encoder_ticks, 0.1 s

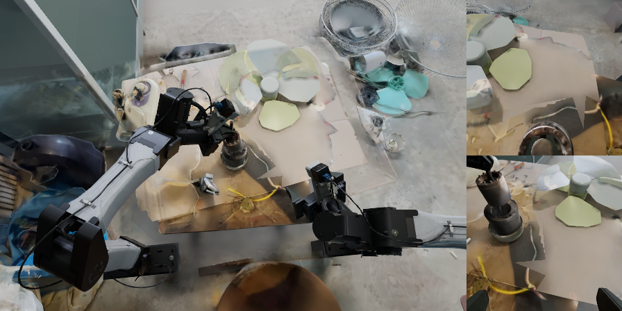R joints 83 36 30 -42 47 40, 146 -145 166, 79 35 -51, 40 -91 0, 91. L joints -29 87 59 -18 38 26, 293 25 173, 18 -81 -56, -96 -27 9, 8. Camera -18 37 894, 32 -2 -95, -9 -100 -2
2989,2461,2390,1569,2586,2501,91,1714,3035,2722,1843,2485,2344,8

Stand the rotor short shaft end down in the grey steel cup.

2990,2459,2377,1570,2587,2502,92,1711,3039,2722,1840,2483,2340,0
